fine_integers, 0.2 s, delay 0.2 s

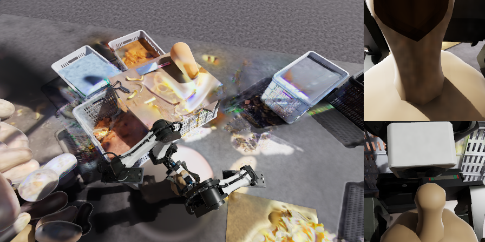R 13 2 269, 73 63 -28, 65 -76 0, 93. L 19 4 236, -68 -69 -24, -72 70 0, 92. Camera -193 -1 1268, 50 2 -87, 3 -100 0
1328,183,26866,-20861,-7783,-15663,9296,1878,390,23615,7224,-17041,5592,9195

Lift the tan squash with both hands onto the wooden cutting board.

1214,214,26613,-20905,-7906,-15509,9400,1881,392,23612,7226,-17054,5587,5168
